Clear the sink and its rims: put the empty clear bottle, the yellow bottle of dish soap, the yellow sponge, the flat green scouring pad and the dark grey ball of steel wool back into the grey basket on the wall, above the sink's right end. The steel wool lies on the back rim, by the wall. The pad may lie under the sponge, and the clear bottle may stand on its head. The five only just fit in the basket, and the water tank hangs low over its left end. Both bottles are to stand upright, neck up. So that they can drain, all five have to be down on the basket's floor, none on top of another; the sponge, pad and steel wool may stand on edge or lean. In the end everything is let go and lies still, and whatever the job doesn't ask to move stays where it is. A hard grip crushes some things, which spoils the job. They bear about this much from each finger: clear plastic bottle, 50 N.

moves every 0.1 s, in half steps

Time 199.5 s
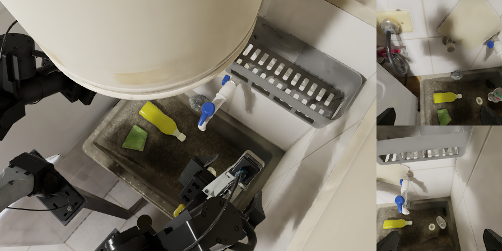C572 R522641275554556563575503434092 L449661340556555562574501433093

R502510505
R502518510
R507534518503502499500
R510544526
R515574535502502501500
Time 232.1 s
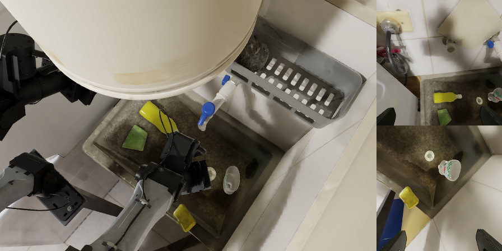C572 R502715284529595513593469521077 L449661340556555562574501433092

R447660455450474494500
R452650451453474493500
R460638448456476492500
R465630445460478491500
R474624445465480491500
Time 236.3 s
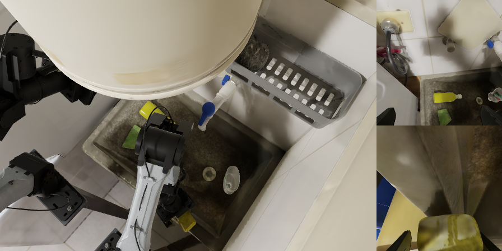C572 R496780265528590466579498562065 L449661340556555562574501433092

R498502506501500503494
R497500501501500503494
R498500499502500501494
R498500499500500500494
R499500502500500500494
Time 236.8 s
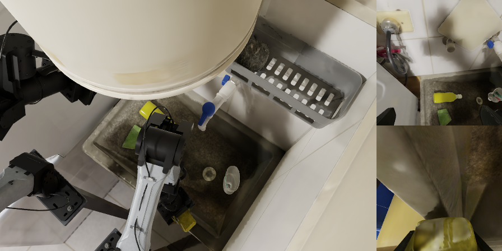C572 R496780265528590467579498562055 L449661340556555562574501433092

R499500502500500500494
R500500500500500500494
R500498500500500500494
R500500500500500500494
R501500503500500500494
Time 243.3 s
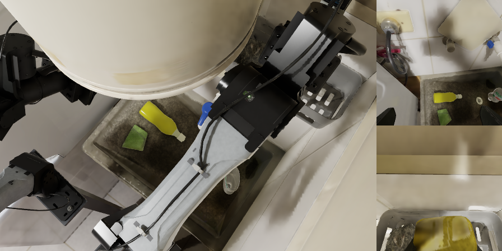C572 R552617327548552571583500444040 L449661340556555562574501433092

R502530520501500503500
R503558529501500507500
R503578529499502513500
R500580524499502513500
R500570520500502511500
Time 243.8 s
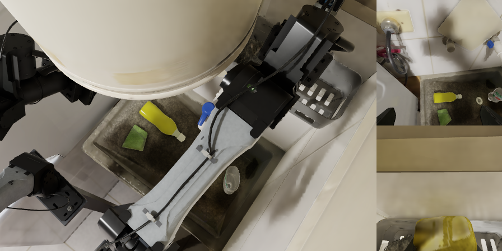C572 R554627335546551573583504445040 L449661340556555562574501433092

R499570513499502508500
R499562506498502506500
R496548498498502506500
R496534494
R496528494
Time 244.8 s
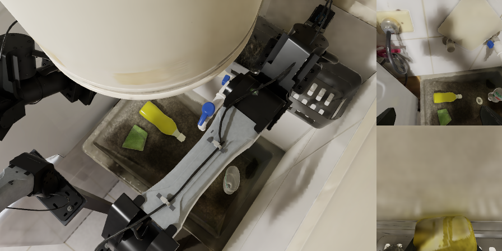C572 R555642338545552572583506444040 L449661340556555562574501433092

R493516491
R493512491
R491510490
R491510490
R491510490497500501535
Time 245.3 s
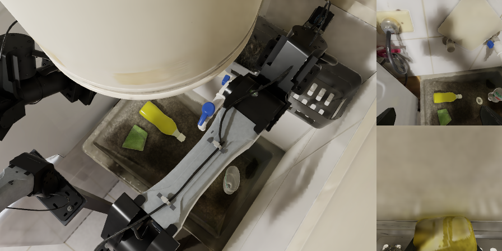C572 R555643338545552572583506444049 L449661340556555562574501433092

R491508490497500501535
R491506490497500501517
R493498491
R495490491
R496488494
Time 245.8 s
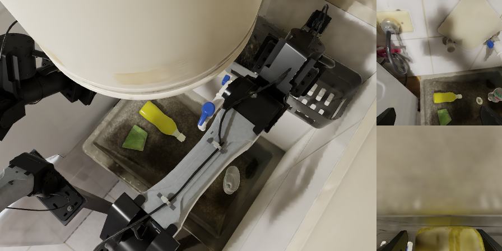C572 R555645338545553572582506444074 L449661340556555562574501433092

R496492494
R499498497
R500504500
R500506500
R502506501
R502506501
R502504501
R502504501
hold
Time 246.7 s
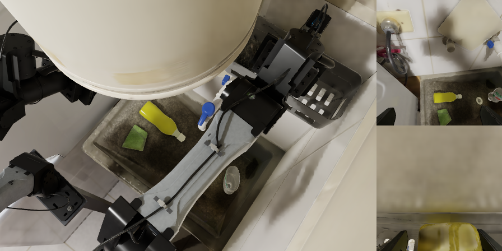C572 R554644337545553572582506444074 L449661340556555562574501433092

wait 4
R496492494
R492484488
R485464478497500501500
R479446469497498503500
R484428456503496497500
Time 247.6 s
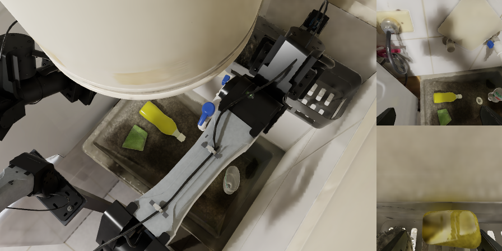C572 R552643334543558569583505444074 L449661340556555562574501433092

R493418451508494491500
R494418428508494486500
R489422410506494485500
R461440398503492488518
R437466394500492491518
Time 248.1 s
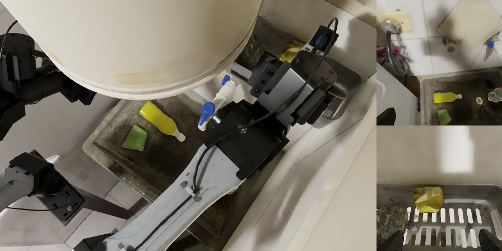C572 R549631317547555570583501444087 L449661340556555562574501433092

R420510402496490498509
R414540411497490503500
R418582427491490511500
R421608442488490517500
R422624464487490520500
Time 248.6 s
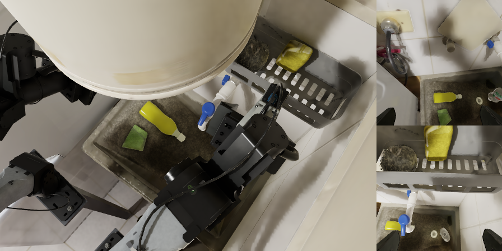C572 R532646299541563566585502447092 L449661340556555562574501433092

R418628482487490520500
R414622502487490520500
R408622512485492520500
R405616522483496519500
R404614526482498521500
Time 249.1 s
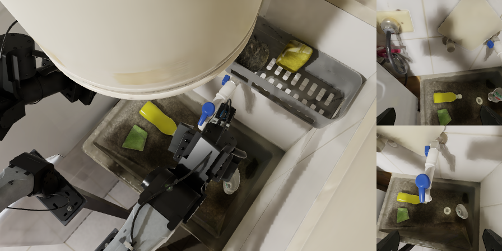C572 R511673300524576561589508456092 L449661340556555562574501433092

R401610531482500521500
R401614533480502522500
R399622537477502523500
R400624540477502523500
R406628542477500523500
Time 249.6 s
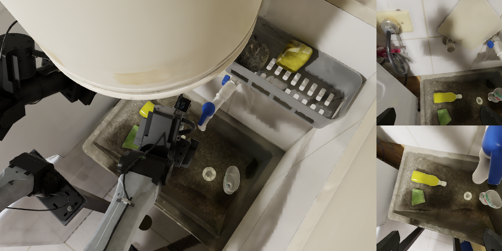C572 R488696310508586550592514462092 L449661340556555562574501433092

R409632543475498522500
R424640545473496523500
R437642549470496524500
R451636564474496524500
R453626578481494524500
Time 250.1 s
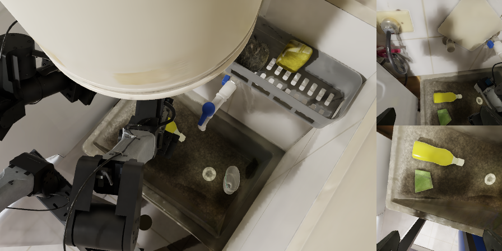C572 R475728319495596529591516463092 L449661340556555562574501433092

R454628576484492528500
R456634572484492528500
R454636572484492526500
R450638570487492525500
R447630562489494521500
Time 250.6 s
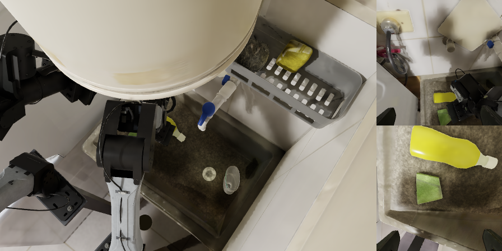C572 R468758333482597516591523465092 L449661340556555562574501433092

R447624551490496518500
R448604540494498515500
R447590536498498510500
R456574522497500507500
R464568513497500507500
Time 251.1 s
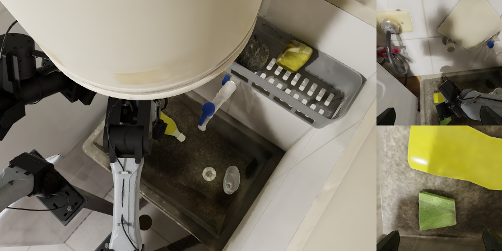C572 R460778340478597512591525467092 L449661340556555562574501433092

R477544503497502507500
R487526499498502506500
R490512502499502506500
R489508504502502505500
R490510502499502506500
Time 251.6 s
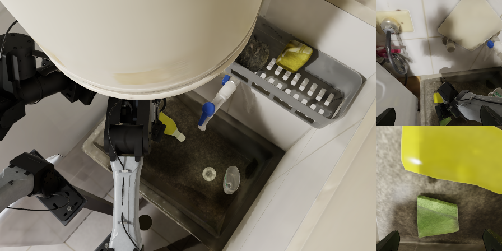C572 R459781340477597511591525466092 L449661340556555562574501433092

R489510500
R490510498
R493508497
R496504500
hold
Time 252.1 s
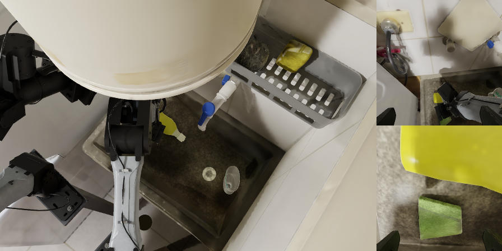C572 R458782340475596511590527465092 L449661340556555562574501433092

hold
hold
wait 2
R493510491502500496500
R487520486
R485536485
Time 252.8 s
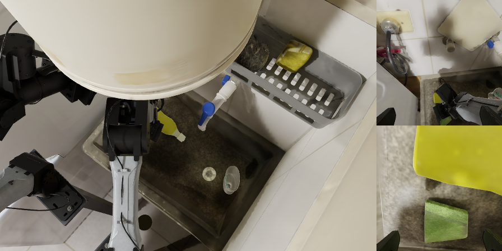C572 R456783342475596513590528467092 L449661340556555562574501433092

R492550479496502494500
R497556486496502494500
R498548504
R499536517504502495500
R499530517504502495500
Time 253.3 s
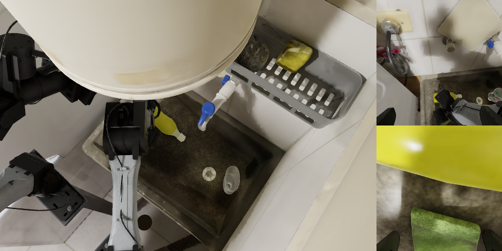C572 R453793338475596510590527465092 L449661340556555562574501433092

R503518512504502495500
R504514511504500495500
R505514509506498496495
R503514508506498496495
R503514508506496496494
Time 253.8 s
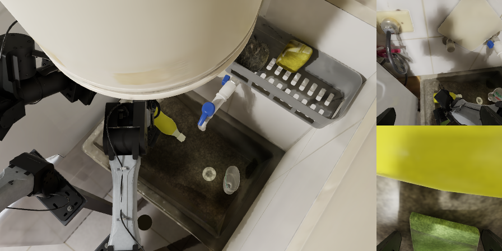C572 R453793339476597509589526463087 L449661340556555562574501433092

R504514506506496496494
R502514505506496496494
R503514503503496497494
R502514501503496497494
R502514501503496497494
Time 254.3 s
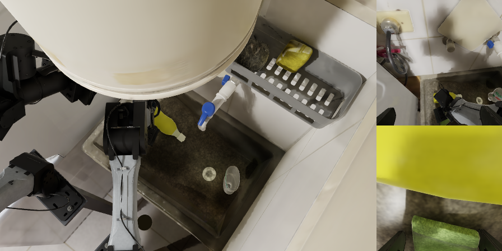C572 R453793340476597511589526463077 L449661340556555562574501433092

R501516498503496497494
R502516496503496497494
R502512496503496497494
R502512494503496497494
R501512494503496497494
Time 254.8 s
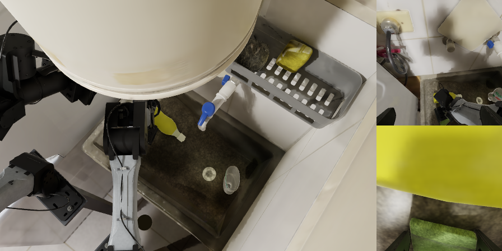C572 R454793341476597511589526463067 L449661340556555562574501433092

R501512492501496498494
R500512489501496498494
R500512489501496498494
R500512489501496498494
R498512488501496498494
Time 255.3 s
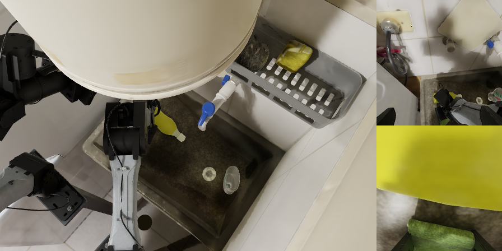C572 R454793341477596512589526464060 L449661340556555562574501433092

R499512487499496497494
R499512487498496499495
R498512488500496500495
R498512488500496500507
R499512487
R499512487
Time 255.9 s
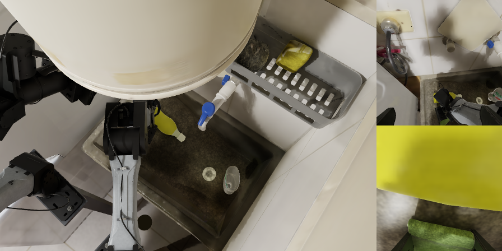C572 R454793341477596512589526464059 L449661340556555562574501433092

R499512487
R499512487
R499512487
R499512487
R499512487
R499512487
R499512487
R499512487
R499512487
R499512487
R506502485
R514492482
R526474481498496499500
R537456479
R546432489501498498500
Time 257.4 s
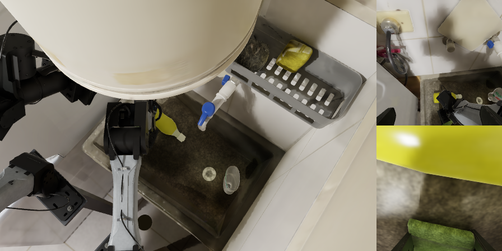C572 R455793335477597508591525466059 L449661340556555562574501433092

R552406510508500497500
R558364521516502494500
R563336521519502491500
R564318508521504487500
R563314497520504485500
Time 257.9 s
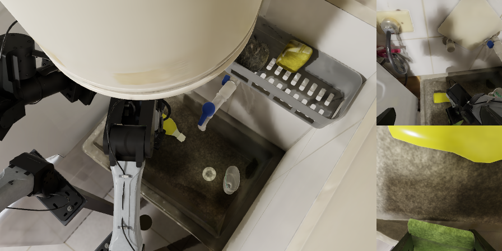C572 R464771330478597511591524466059 L449661340556555562574501433092

R559318480519506482500
R555322469518506479500
R553326458518506479500
R553326453518506477500
R555328450520508478500
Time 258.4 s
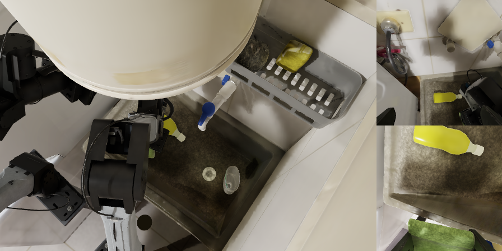C572 R470737320487597519592519466059 L449661340556555562574501433092

R555332448523508477500
R561338444525508478500
R565342441525506478500
R577350442527506479500
R587358444528506480500
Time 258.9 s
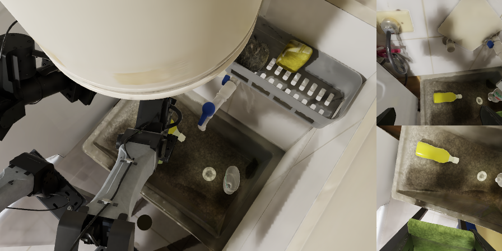C572 R480705309497594534592516465059 L449661340556555562574501433092

R603368449528506480500
R608374451528506481500
R613372462528504480500
R613360475533504479500
R614352479536504478500
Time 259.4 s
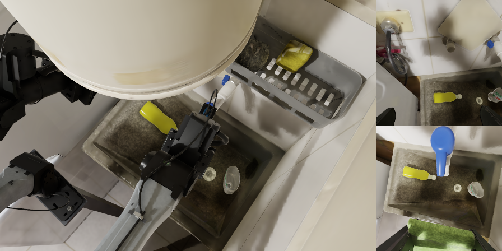C572 R504683299510588547590512457059 L449661340556555562574501433092

R612352479534506478500
R603348484530506476500
R598342490528508475500
R592340499526510476500
R589346501523512477500
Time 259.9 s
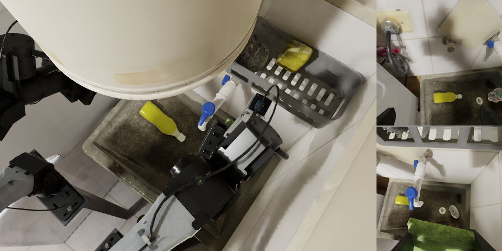C572 R527654298527576560587508451059 L449661340556555562574501433092

R580344511523512477500
R577340518523512477500
R571342533525512478500
R568346545526514476500
R551374559524512480500
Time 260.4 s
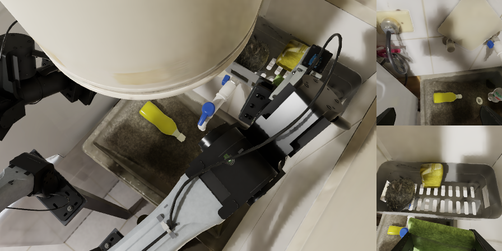C572 R544625308541560569585502448060 L449661340556555562574501433092

R539396567521510483500
R521430568516508487500
R515448561514506489500
R509464530508508492500
R506468502507510494500
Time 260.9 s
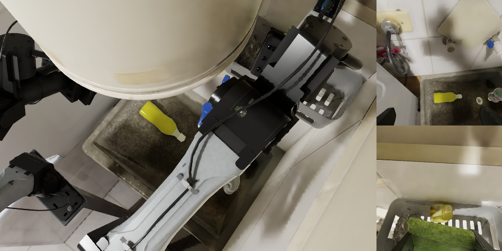C572 R548617324543553573586501449060 L449661340556555562574501433092

R505468485507510494500
R503466482507510494500
R502468481504508495500
R500470480504508495500
R499472482504506495500
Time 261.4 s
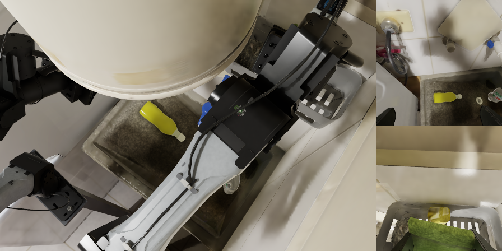C572 R549616323545552573585500447060 L449661340556555562574501433092

R497478486503504497500
R497480488
R494480489
R495484491
R495490496
